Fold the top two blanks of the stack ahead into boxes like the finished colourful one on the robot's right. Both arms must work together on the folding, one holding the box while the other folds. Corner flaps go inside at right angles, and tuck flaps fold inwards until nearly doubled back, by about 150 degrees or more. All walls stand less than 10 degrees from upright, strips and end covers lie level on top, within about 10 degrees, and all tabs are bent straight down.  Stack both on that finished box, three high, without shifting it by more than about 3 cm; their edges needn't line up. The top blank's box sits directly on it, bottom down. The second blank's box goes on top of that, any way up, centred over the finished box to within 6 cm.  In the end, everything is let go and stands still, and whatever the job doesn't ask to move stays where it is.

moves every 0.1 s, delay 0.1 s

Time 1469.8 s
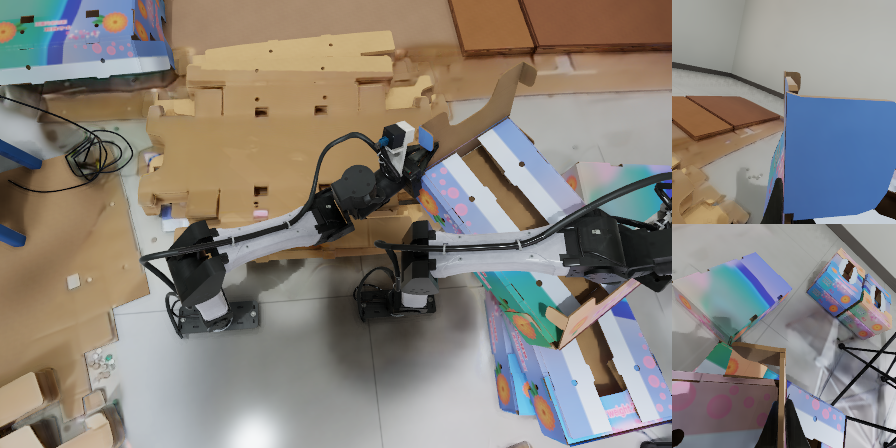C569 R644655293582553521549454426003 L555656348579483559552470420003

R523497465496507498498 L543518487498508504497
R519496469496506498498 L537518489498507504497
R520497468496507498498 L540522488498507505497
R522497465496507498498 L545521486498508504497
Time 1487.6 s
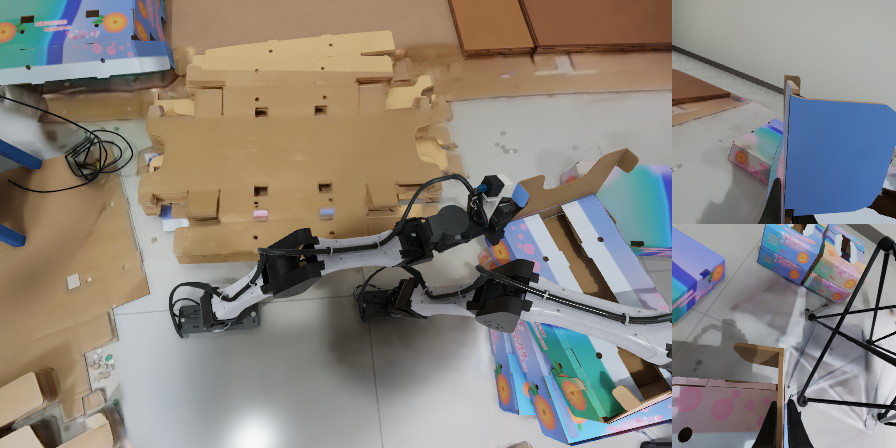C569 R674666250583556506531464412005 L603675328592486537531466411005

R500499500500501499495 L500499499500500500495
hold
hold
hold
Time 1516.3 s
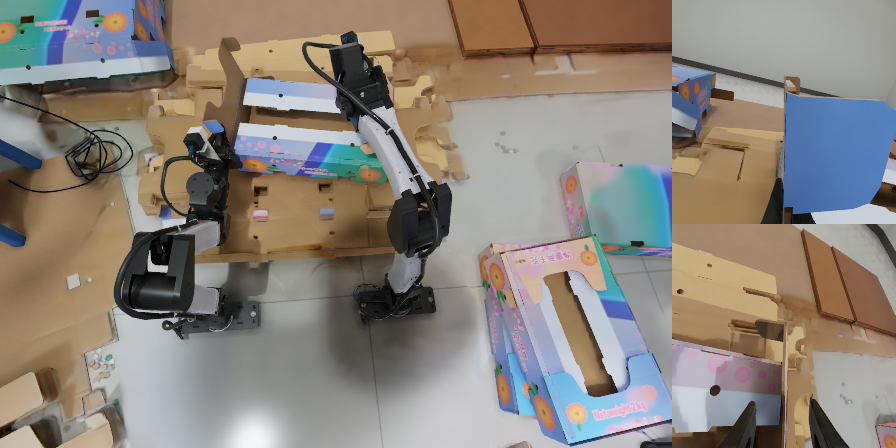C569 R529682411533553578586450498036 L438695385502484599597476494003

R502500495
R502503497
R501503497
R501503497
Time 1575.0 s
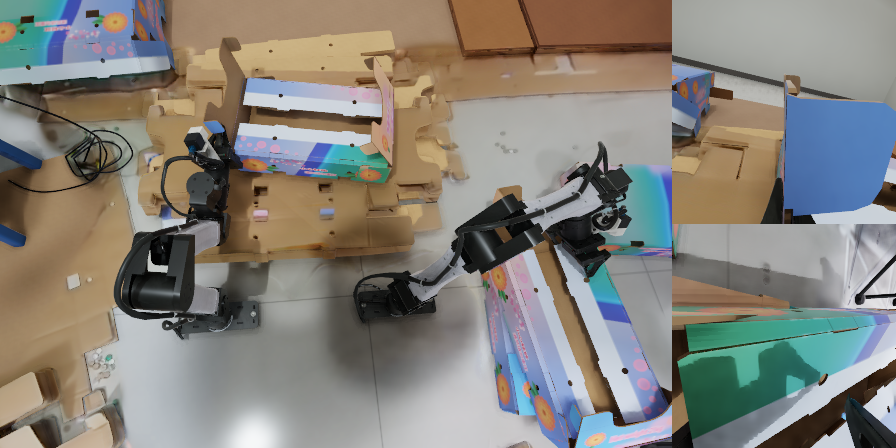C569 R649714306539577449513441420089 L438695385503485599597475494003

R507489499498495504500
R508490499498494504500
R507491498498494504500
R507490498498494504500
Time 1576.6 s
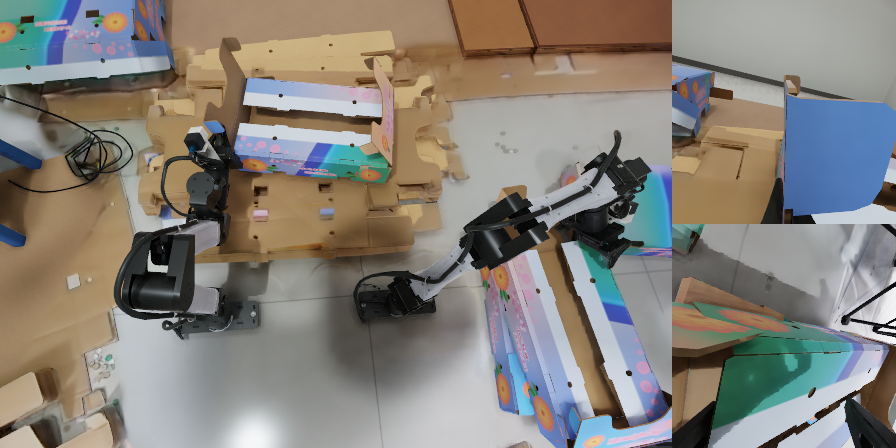C569 R653707308539577450534437430089 L438695385503485599597475494003

R500502497503504498500
R499505497503505497500
R497506497504506497500
R496506497504506497500
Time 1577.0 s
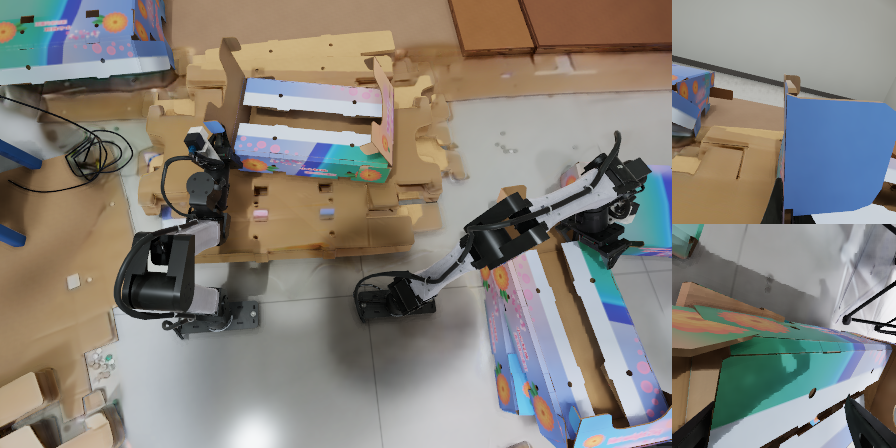C569 R653708308539577450531438428089 L438695385503485599597475494003

R495504497504507496500
R495503497504507496500
R495500497504507495500
R495499498504506494500
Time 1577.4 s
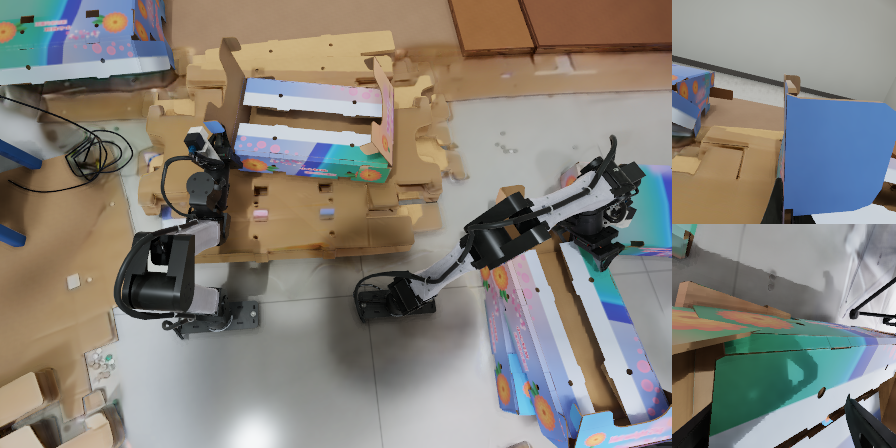C569 R652712308537578449526439425089 L438695385503485599597475494003

R495499498504506494500
R495497498504506494500
R496492498504505494500
R497489498503503494500
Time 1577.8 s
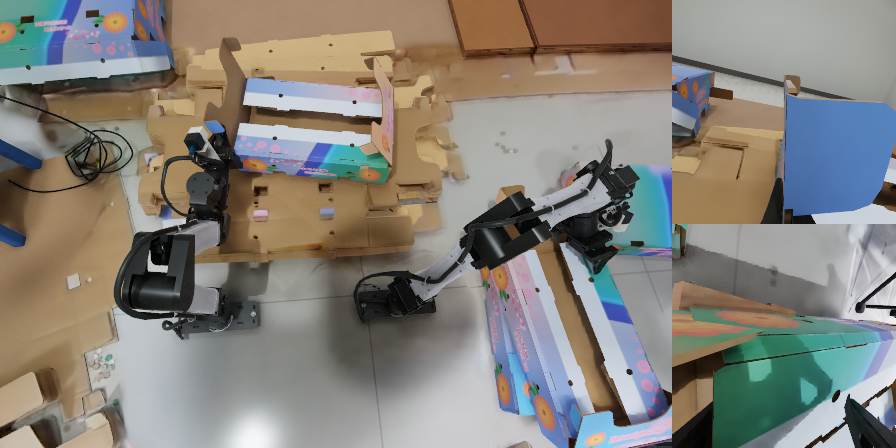C569 R652715308536578449521440423089 L438695385503485599597475494003

R497488498503502495500
R497488498502502496500
R497489498502501496500
R497491499502501497500
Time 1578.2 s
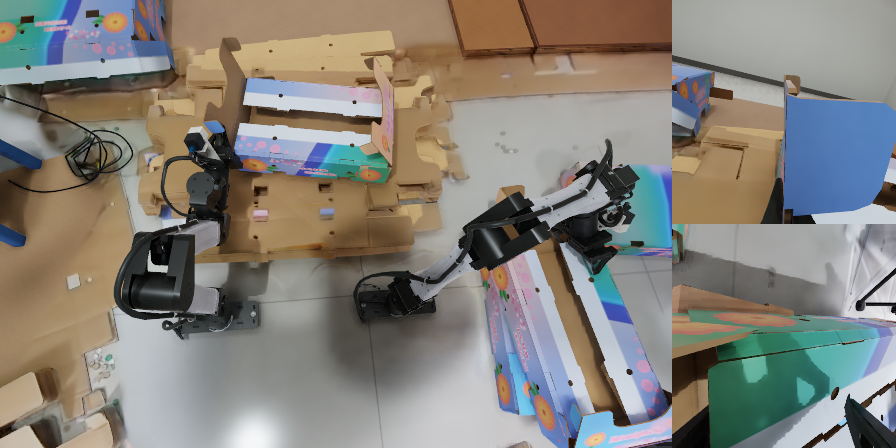C569 R652714307537578449518440422089 L438695385503485599597475494003

R498495499
hold
hold
hold
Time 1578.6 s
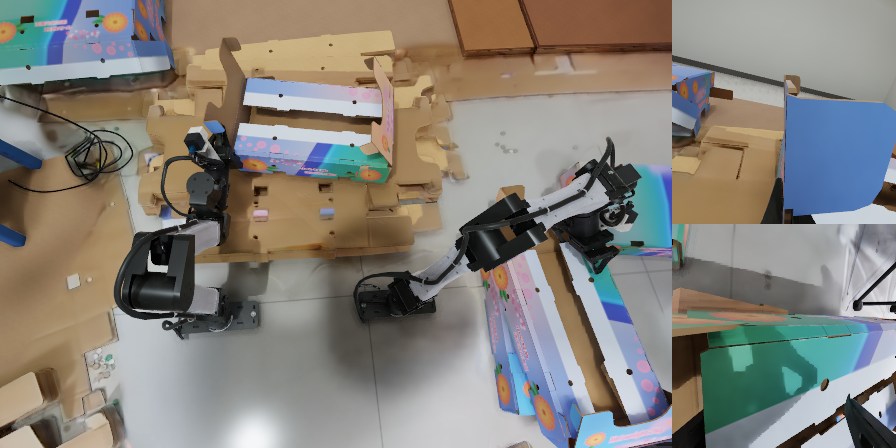C569 R651712307539578450516441421089 L438695385503485599597475494003

hold
R498502499500501500500
R496503497501502500500
R494503496501504499500
R494501497502504498500
R494499497502504497500
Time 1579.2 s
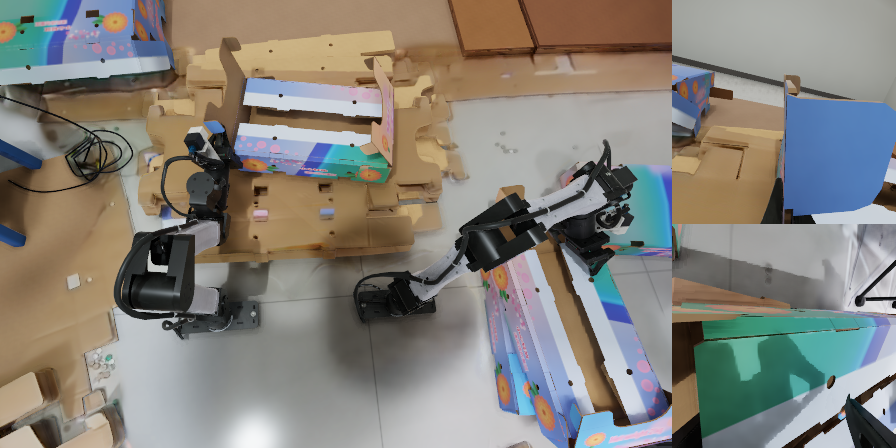C569 R649714306537578449515441421089 L438695385503485599597475494003

R494499496502504497500
R496498495501503497500
R499497494501502498500
R502494496500500500500
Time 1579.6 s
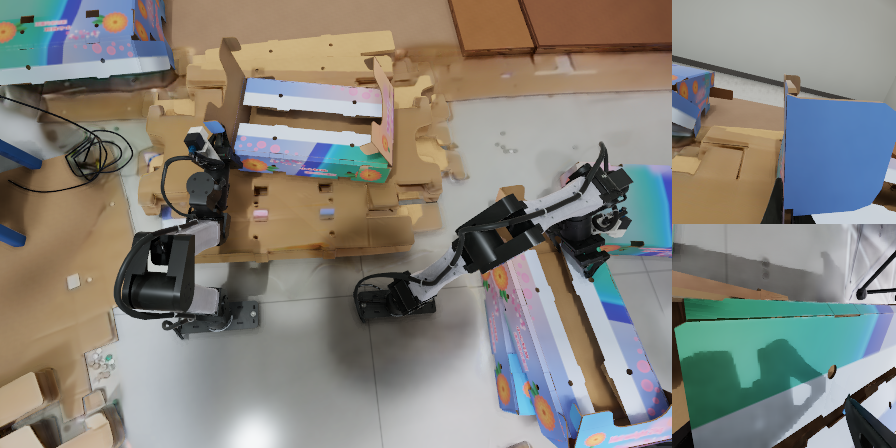C569 R647714305537578449511442419089 L438695385503485599597475494003

R503492496499498501500
R505490498498497502500
R505488499498495502500
R508487500498495502500
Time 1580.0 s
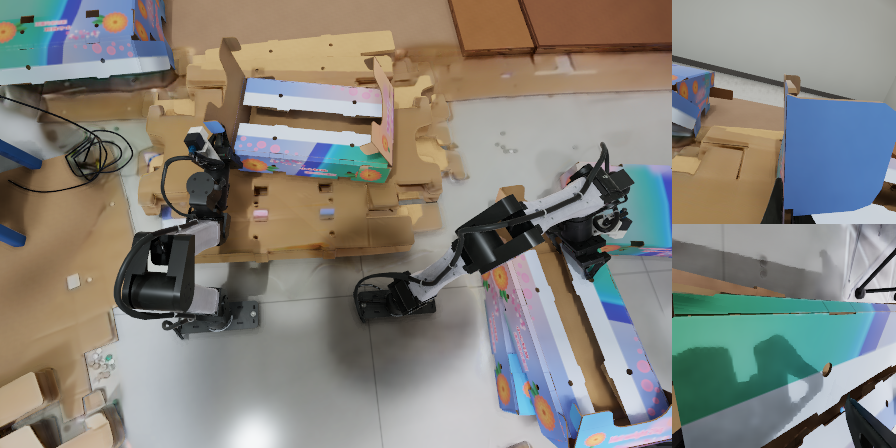C569 R647713305536578449512442420089 L438695385503485599597475494003

R507489500497494503500
R508489500497494504500
R509492500497494504500
R510494501497494505500
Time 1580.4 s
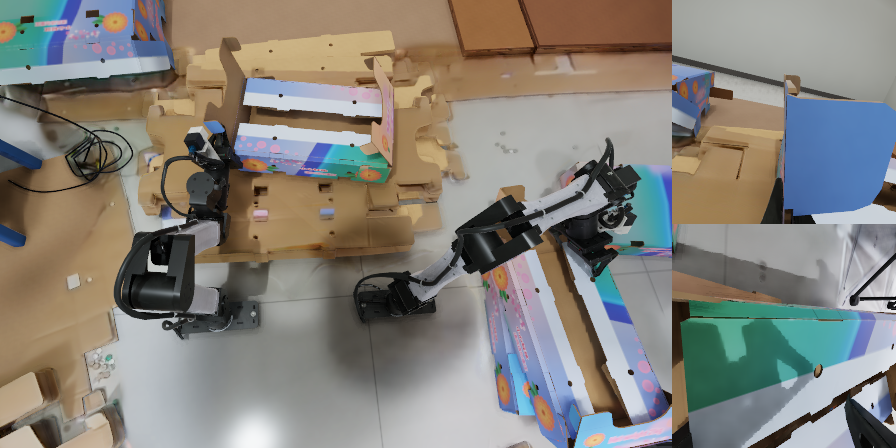C569 R648709305538578450517441421089 L438695385503485599597475494003

R510497501496494506500
R510499501496494506500
R510500501496494506500
R510500500496494506500
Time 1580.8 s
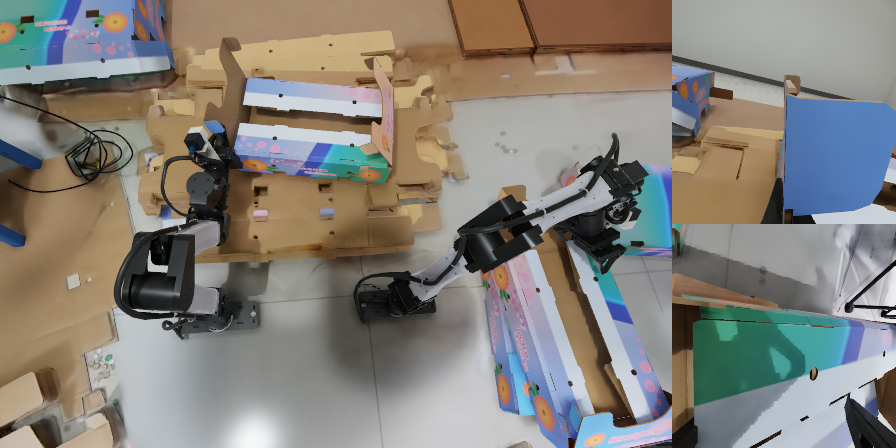C569 R649706306538578450523439424089 L438695385503485599597475494003

R510499500496494506500
R510499500496494506500
R511499500496494506500
R509502500497496505500
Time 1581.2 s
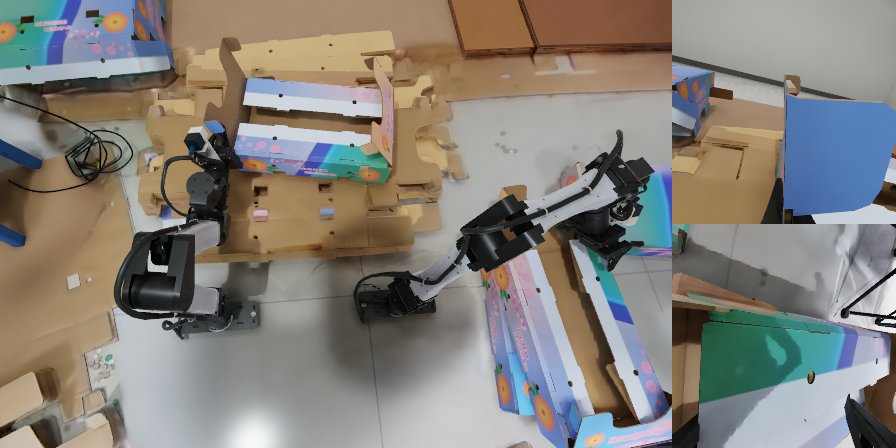C569 R651704306538578450529438427089 L438695385503485599597475494003

R508504499497497504500
R506506499498498504500
R506506499498499503500
R506506499498499503500
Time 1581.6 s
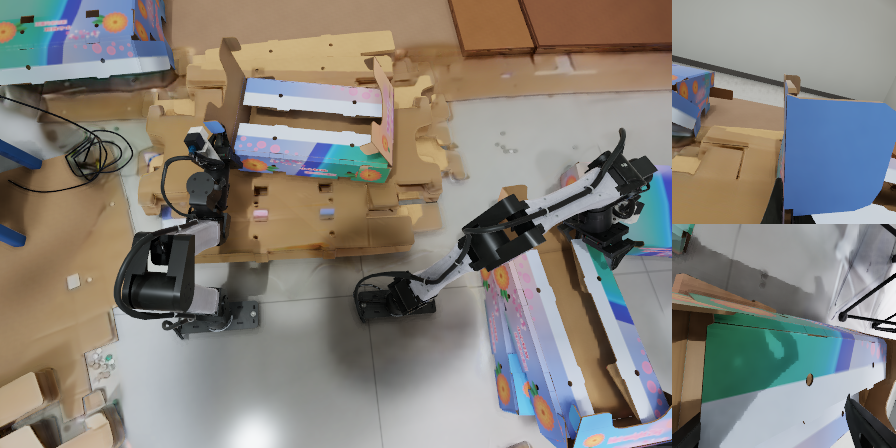C569 R652703306539577450531438428089 L438695385503485599597475494003

R506506498498499503500
R504505498498499503500
R502502498
hold
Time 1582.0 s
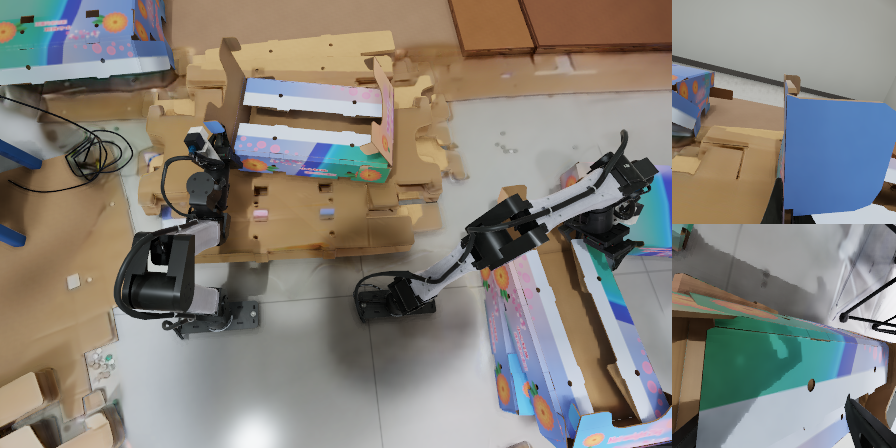C569 R653705306537578449534438429089 L438695385503485599597475494003

hold
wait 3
R499502500501502499500
R498504500501503498500
R497506499502504497500
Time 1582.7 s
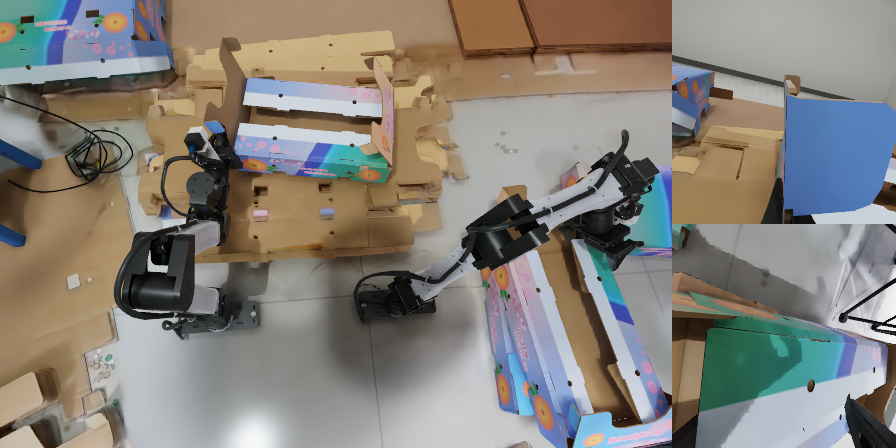C569 R653705306537578449534438430089 L438695385503485599597475494003

R496508499502505497500
R494508499503506497500
R494506500503506496500
R494506501504506495500
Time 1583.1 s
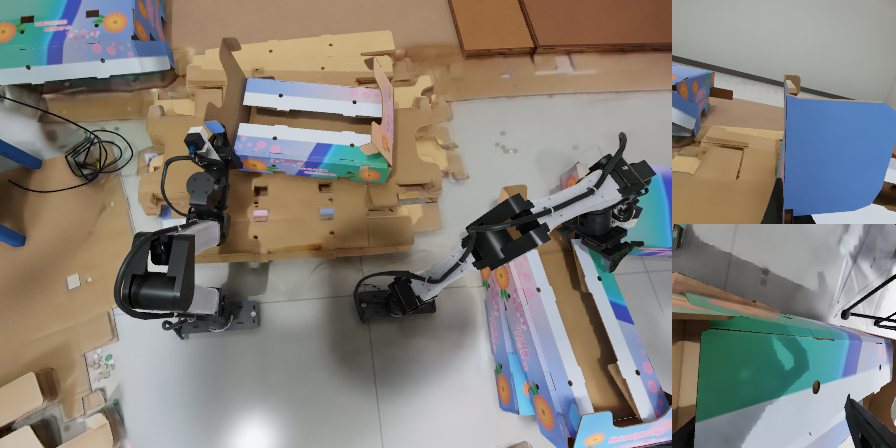C569 R653707306536578448531438428089 L438695385503485599597475494003

R493505501504506495500
R492503501504506495500
R492501501505506494500
R492499501505506493500
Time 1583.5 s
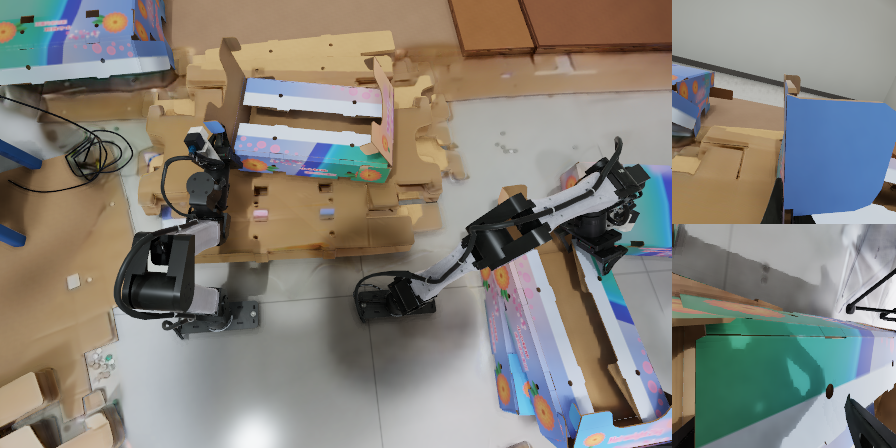C569 R652711305534578447526438426089 L438695385503485599597475494003

R491498502505505493500
R491497502505505493500
R491497502505505493500
R492496502504504494500
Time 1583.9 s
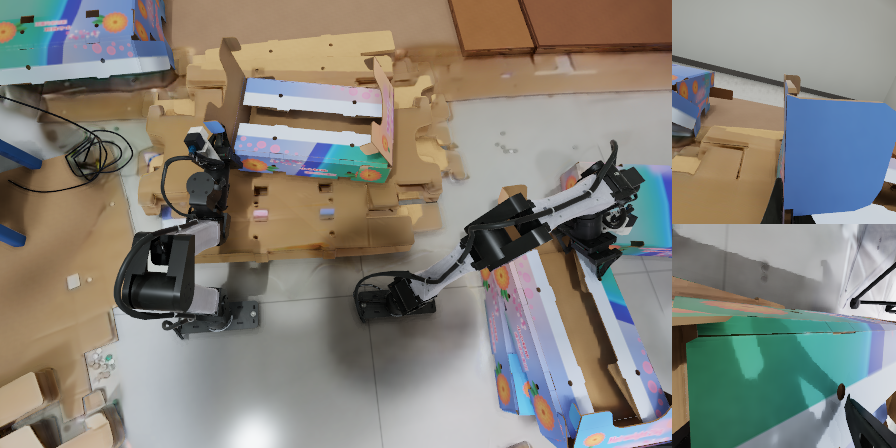C569 R651713305534578447520439423089 L438695385503485599597475494003

R493494502503503495500
R494493502503502496500
R494493502503501496500
R494493502503501497500
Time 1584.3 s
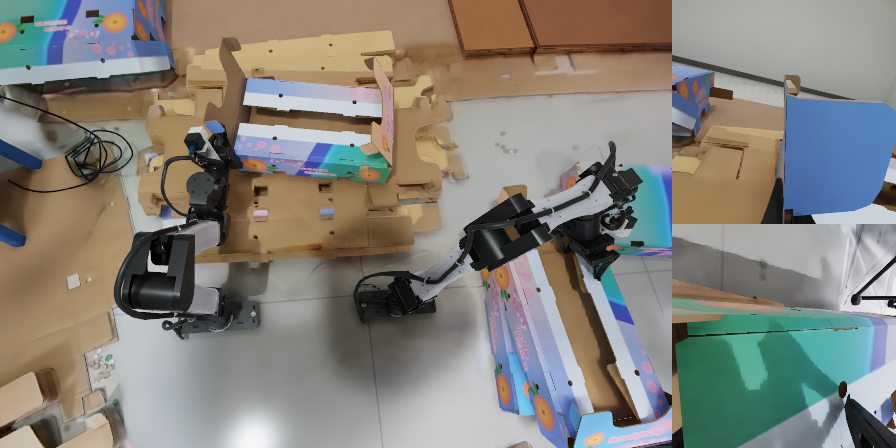C569 R651713305534577447517439422089 L438695385503485599597475494003

R494493503503501497500
R495493502503501497500
R496497502
R498500503
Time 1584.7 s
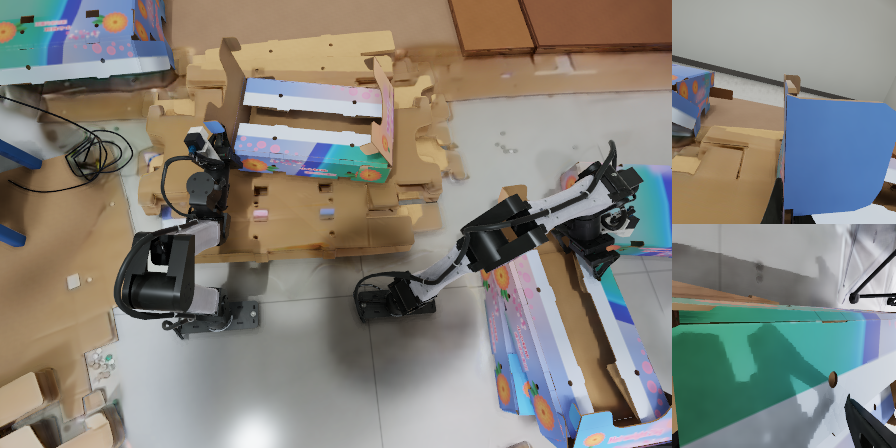C569 R650711304536577447514440421089 L438695385503485599597475494003

R500502504
R500503503
R500502502
R500502501
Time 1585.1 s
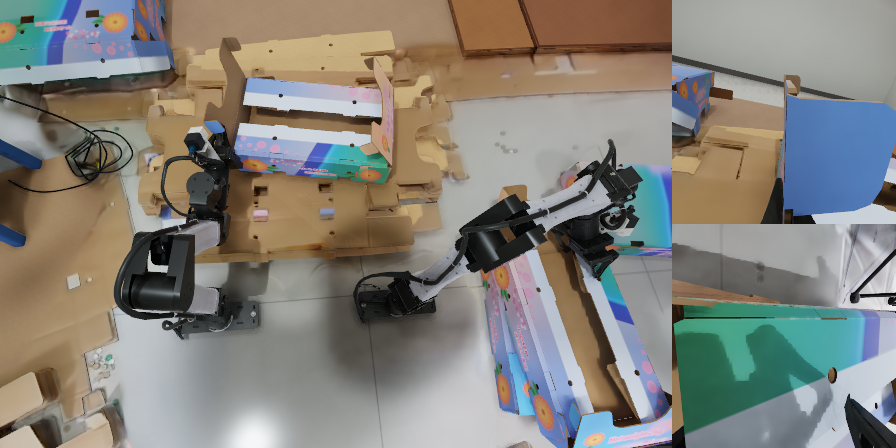C569 R649711305536577448513441421089 L438695385503485599597475494003

hold
hold
R497494504
R494486508
R492479511
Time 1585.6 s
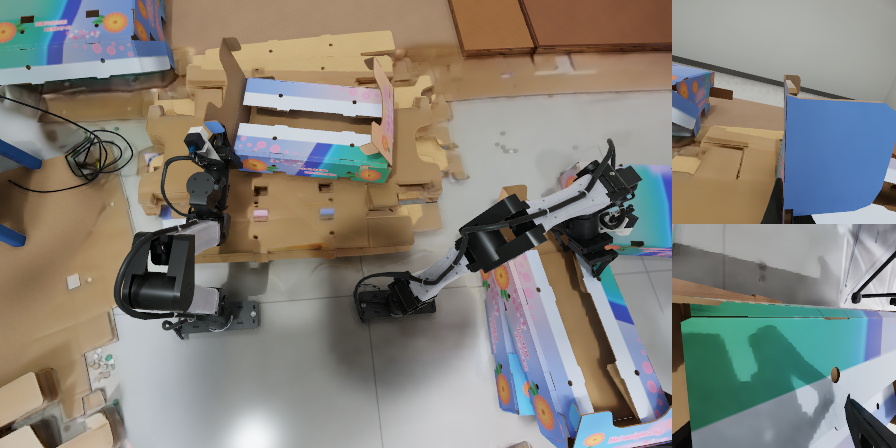C569 R648711305535578448515441421089 L438695385503485599597475494003

R495473512
R495473512
R495475511
R501474505502499496500
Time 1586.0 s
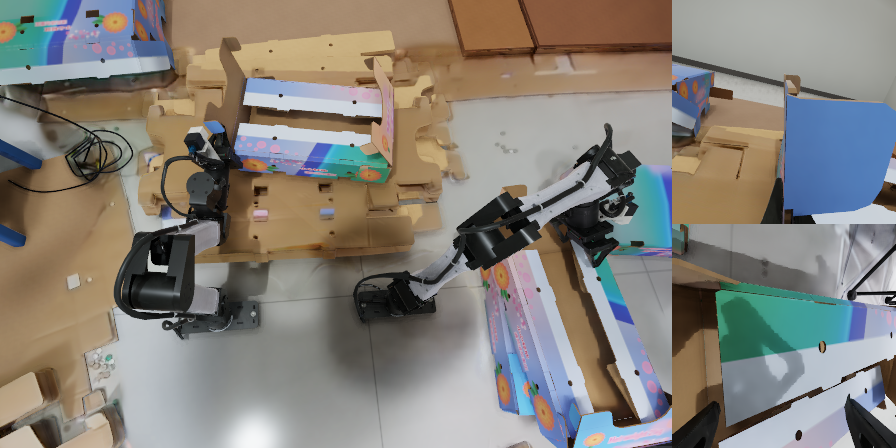C569 R644703309536578449516441421089 L438695385503485599597475494003

R506474498503497494500
R512479487502497496500
R516480480501497497500
R520481472501498497500
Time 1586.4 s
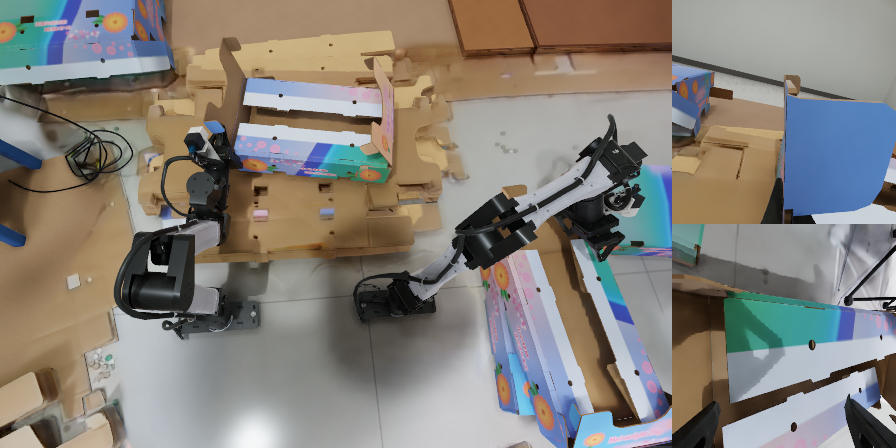C569 R646698310539578451516442420089 L438695385503485599597475494003

R519483473
R513486481
R510492486
R508497488
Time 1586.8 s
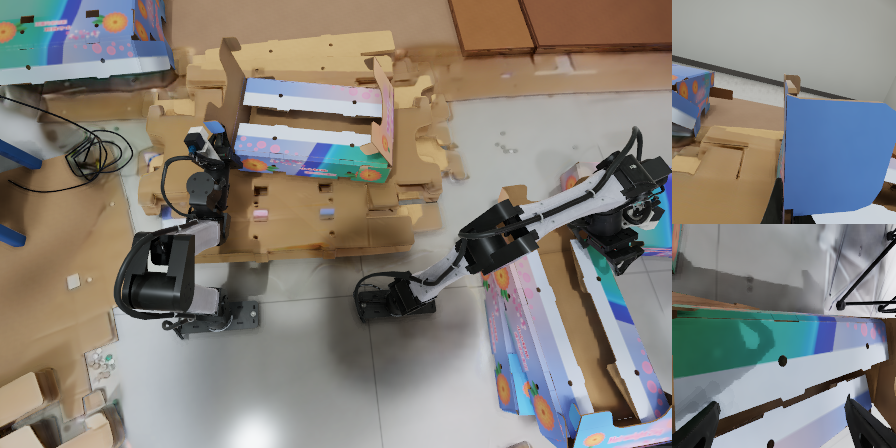C569 R651696303540578452515443419089 L438695385503485599597475494003

R506501487
R500504488
R498505492
R497503494
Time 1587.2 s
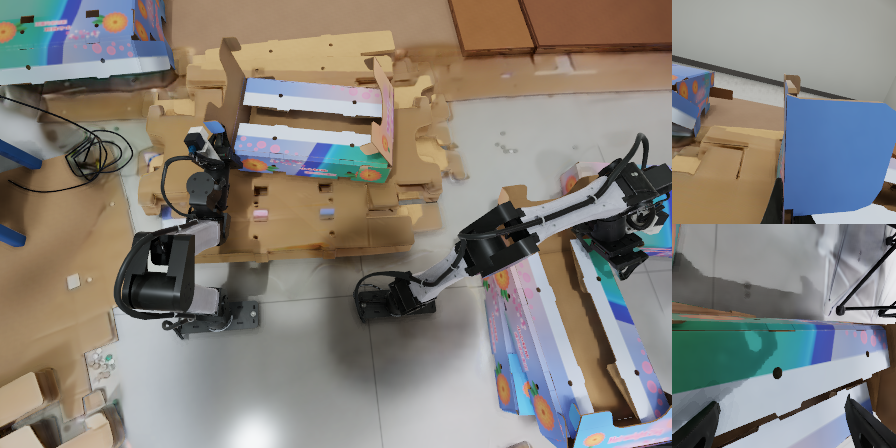C569 R653698301542578453515443419089 L438695385503485599597475494003

R498501494
R498499494
R498499494
R499499494
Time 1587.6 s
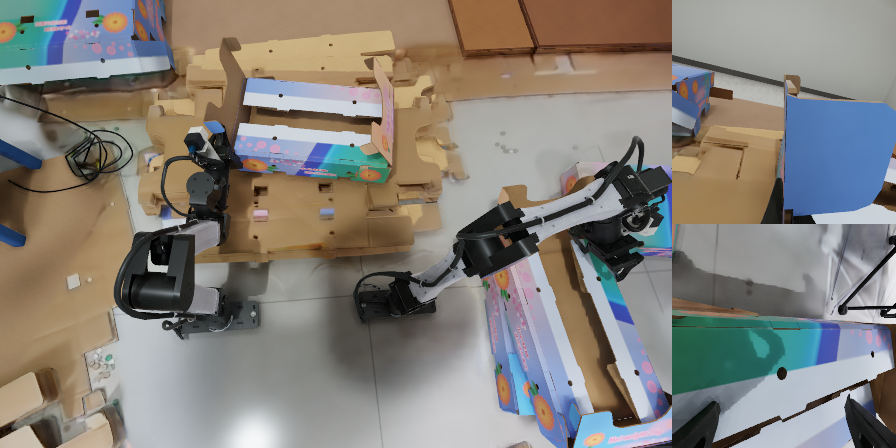C569 R652699300542578453516443419089 L438695385503485599597475494003

R499500495
R499500495
R498500494
R499499494
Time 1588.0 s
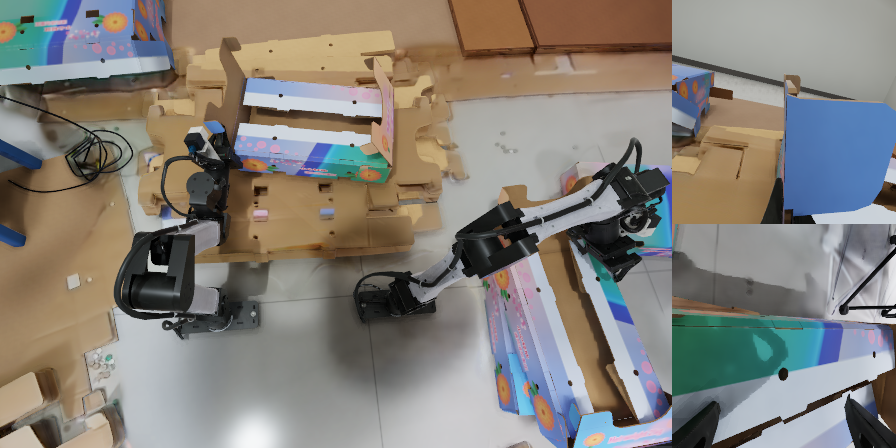C569 R652701300542578453516443419089 L438695385503485599597475494003

R499497495
R499496495
R499496495
R499496495
R500497495
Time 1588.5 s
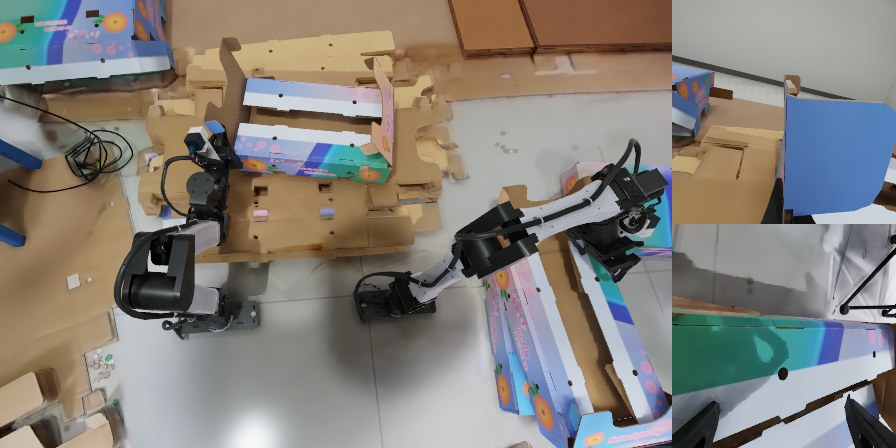C569 R652701300542578453516443419089 L438695385503485599597475494003

R500498496
R500500498
hold
hold
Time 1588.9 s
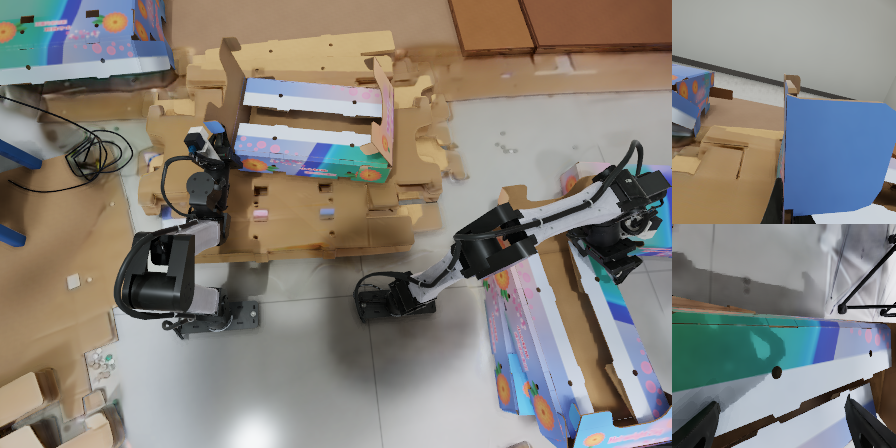C569 R652700299542578453516443419089 L438695385503485599597475494003

hold
R500501500
R500502500
R500503500
R500503500
R500503500
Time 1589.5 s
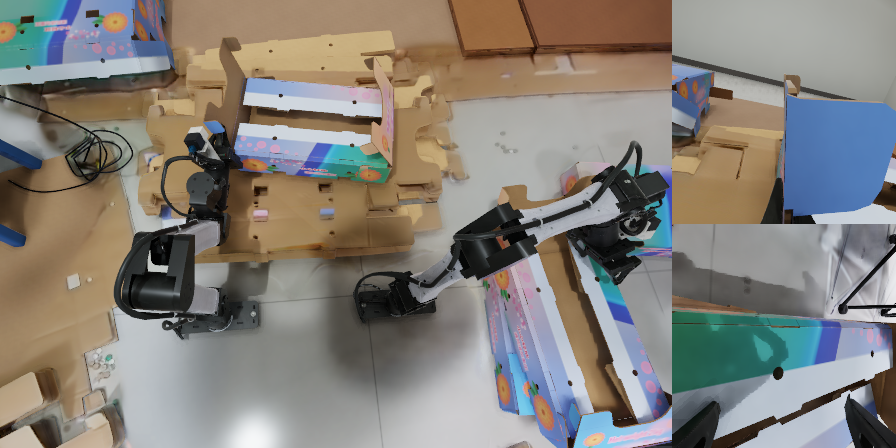C569 R652701299542578453516443420089 L438695385503485599597475494003

R500503500
hold
hold
hold
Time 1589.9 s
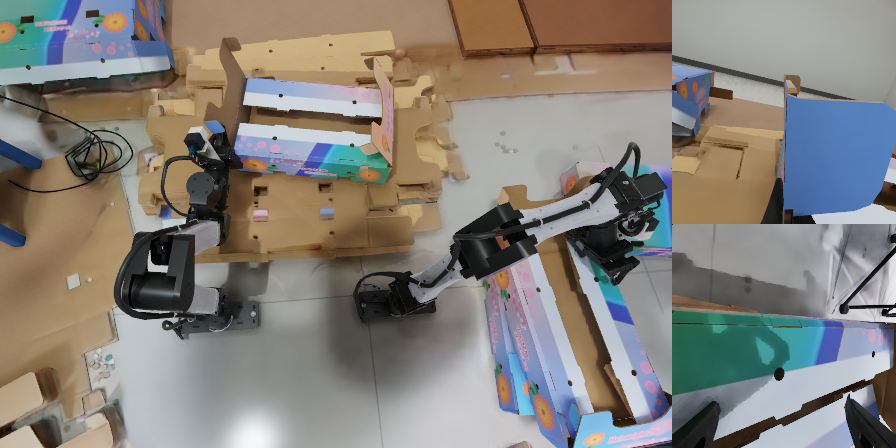C569 R652702299542578453516443420089 L438695385503485599597475494003

hold
R500496500
R500492500
R500488500
R501483501
R498485505501499499500
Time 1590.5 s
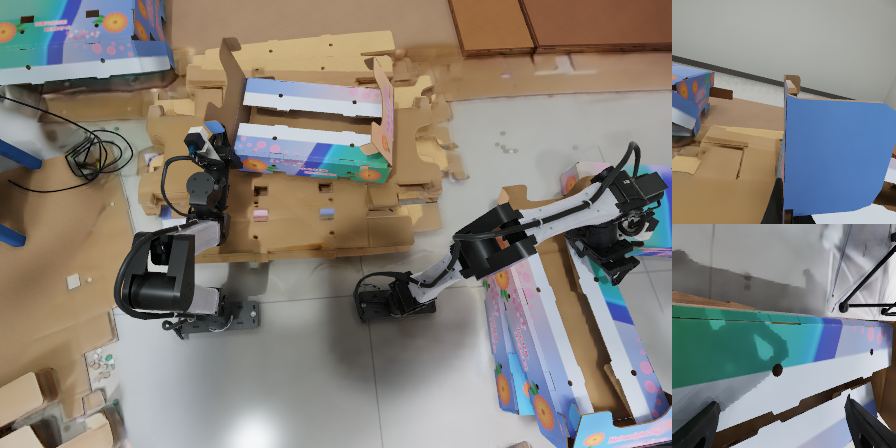C569 R651700299541578453516443420089 L438695385503485599597475494003

R493489508501498500500
R482491514501497502500
R474489519501497502500
R468489524502497501500
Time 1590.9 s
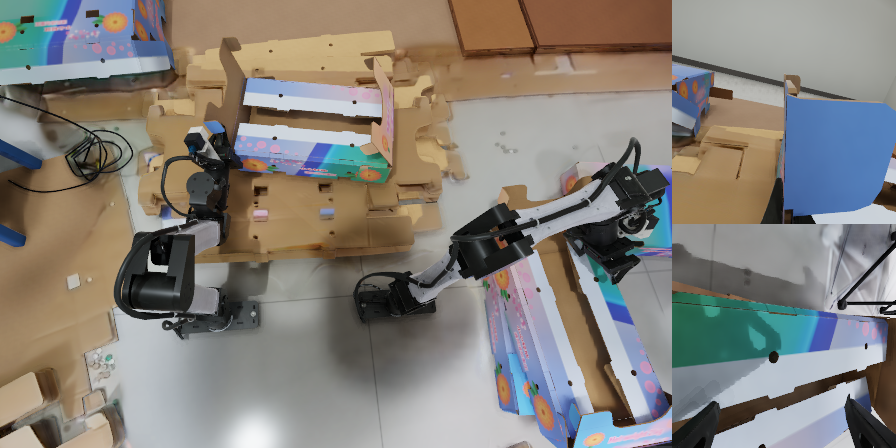C569 R647698300540579453519443420089 L438695385503485599597475494003

R467493523501498501500
R466500520500499503500
R466504519500499504500
R467512515498499505500
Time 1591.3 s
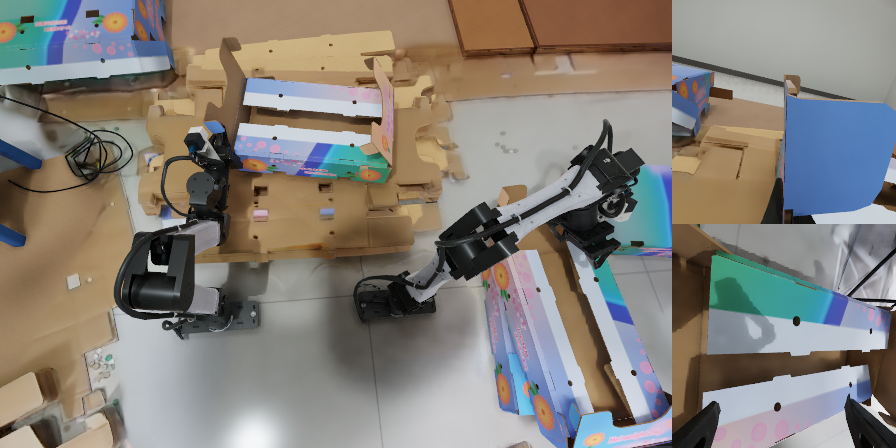C569 R636695306540580455525444421089 L438695385503485599597475494003

R471515511498500505500
R479514507498501504500
R487515503498501503500
R491516501497501503500
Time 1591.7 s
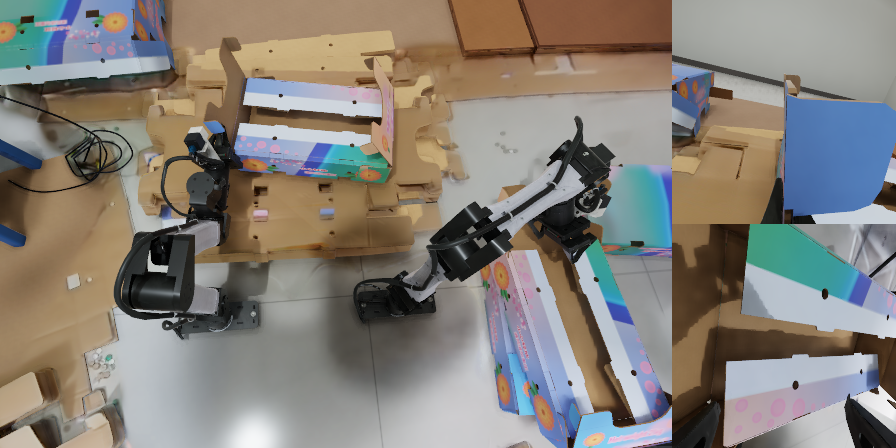C569 R628699309536581454529444423089 L438695385503485599597475494003

R494516502497500503500
R496514503
R498511503498500501500
R499509503
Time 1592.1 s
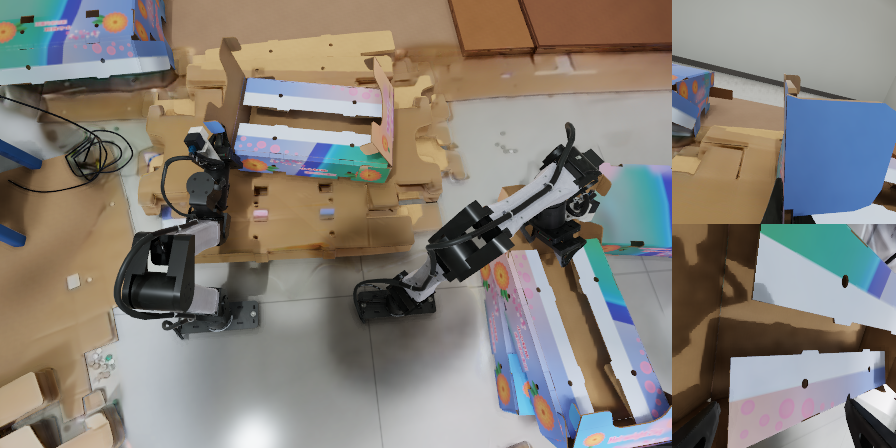C569 R626704309533581452531443424089 L438695385503485599597475493003

R502508505
R503509505
R503510505498501500500
R503509504
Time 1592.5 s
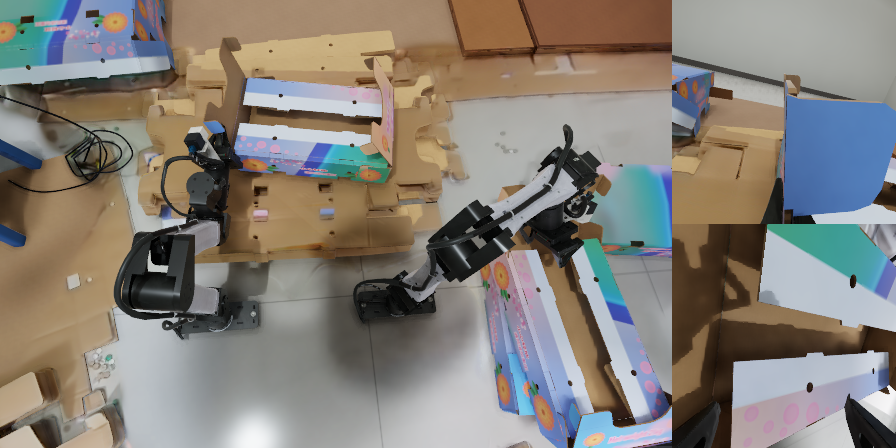C569 R626706309533581452531443424089 L438695385503485599597475493003

R502508504
R502508504
R502508504
R502508504
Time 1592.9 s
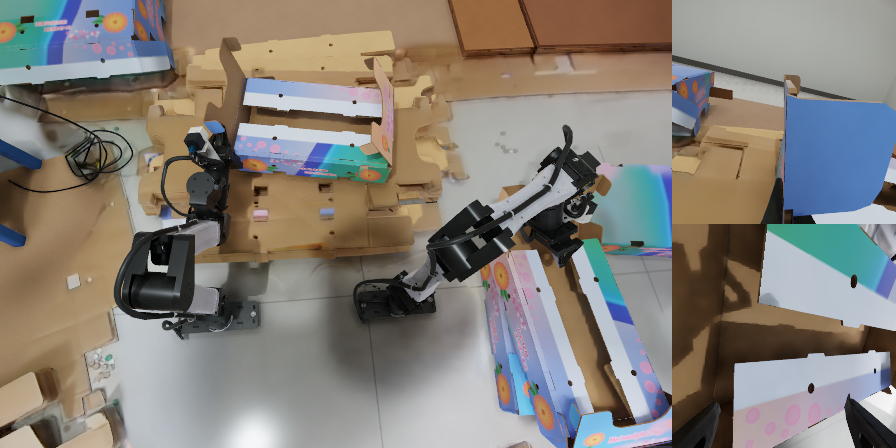C569 R626706309533581452530443423089 L438695385503485599597475493003

R502508504
R502507503
R502504501
hold
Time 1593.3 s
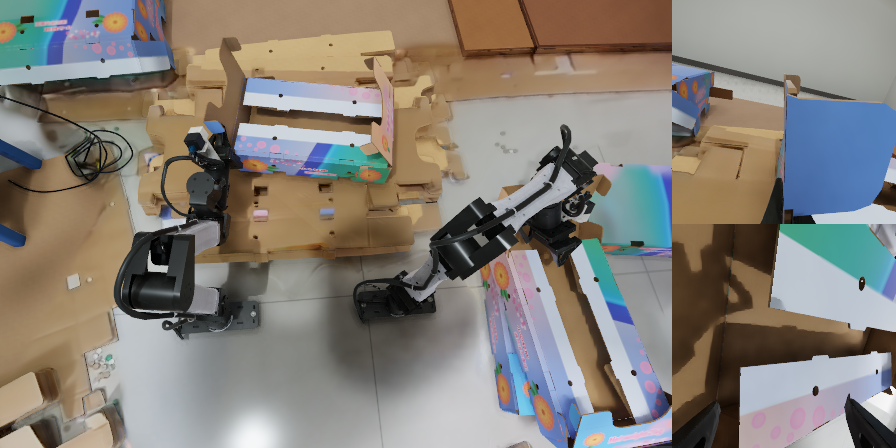C569 R626708310533581451530442424089 L438695385503485599597475493003

hold
hold
hold
R502505497
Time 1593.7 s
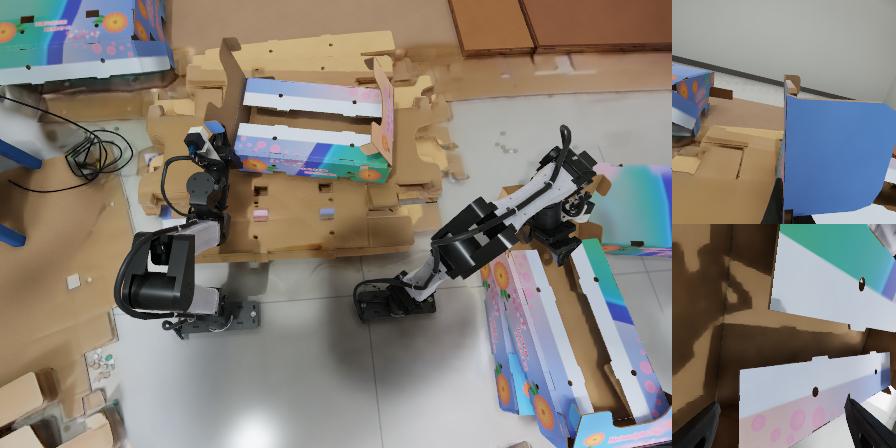C569 R626708310533581450530442425089 L438695385503485599597475493003

R504510493
R504514489
R504514486
R505512484
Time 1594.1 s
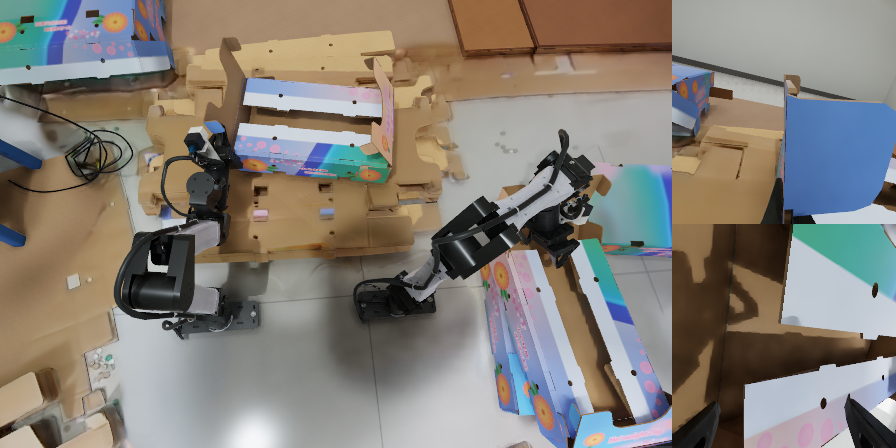C569 R628712310533580451529442424089 L438695385503485599597475493003

R504511484
R504510485
R503509485
R502503487
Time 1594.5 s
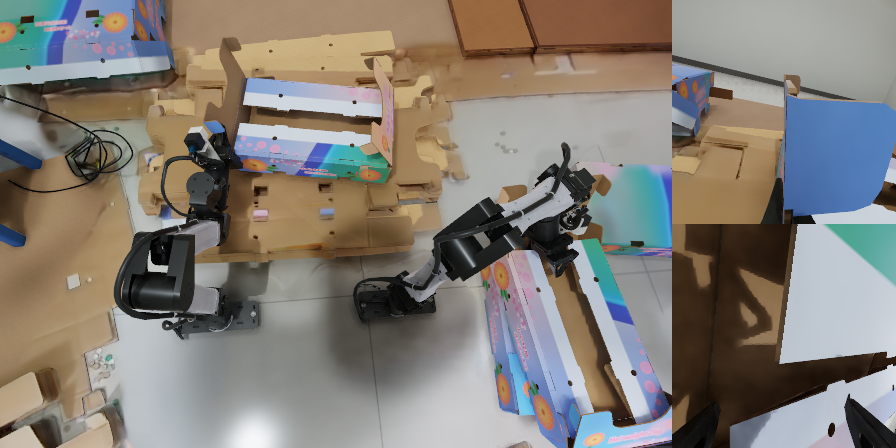C569 R630718306533580450529441425089 L438695385503485599597475493003

R500497489
R501492491
R501491492
R500489493503501497500
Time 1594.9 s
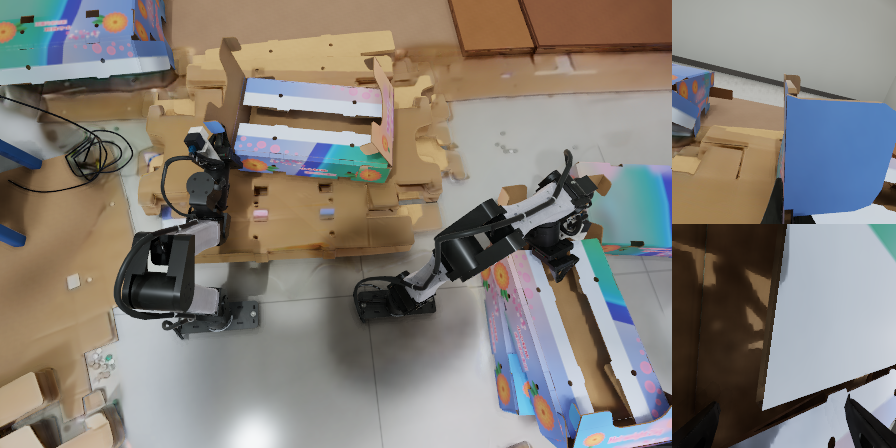C569 R631720303531580449531441425089 L438695385503485599597475493003

R499487494504503495500
R498484495505505494500
R498484495505507494500
R498484496505508494500
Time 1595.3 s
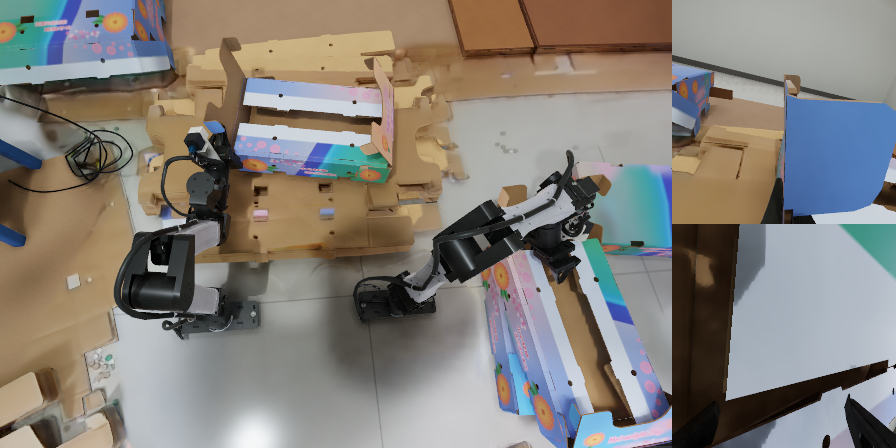C569 R631719303532580450528441424089 L438695385503485599597475493003

R498482496506508493500
R500480497506508492500
R500478497506507492500
R500477497506507491500
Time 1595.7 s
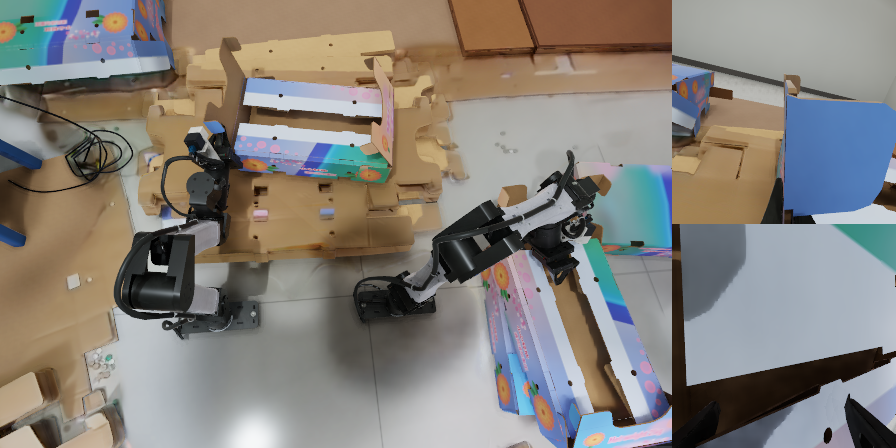C569 R630718302531580449522442422089 L438695385503485599597475493003

R499477497506507491500
R499477497506508492500
R499477497506507492500
R500480498506506492500
